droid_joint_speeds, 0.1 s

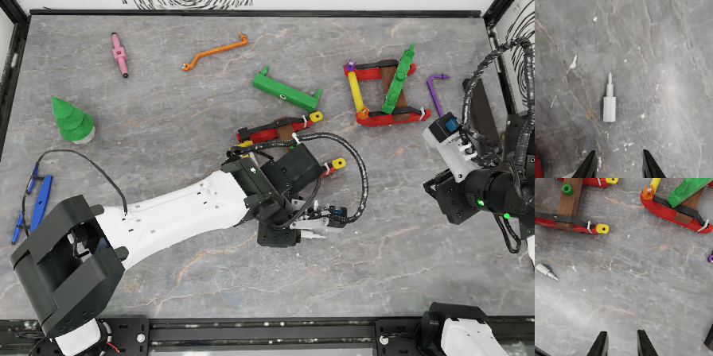R joints -7 59 59 -66 -17 -33, 233 -279 203, 42 25 -87, 51 -86 0, 23. L joints -56 109 76 -42 15 38, 190 -57 70, -8 -36 -93, -99 11 4, 34. Camera -7 5 853, 36 -2 -93, -1 -100 2

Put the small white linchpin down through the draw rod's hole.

[0.04, 0.03, 0.02, -0.02, 0.02, 0.02, 0.75, -0.01, 0.03, -0.02, 0.04, -0.04, -0.02, 0.62]
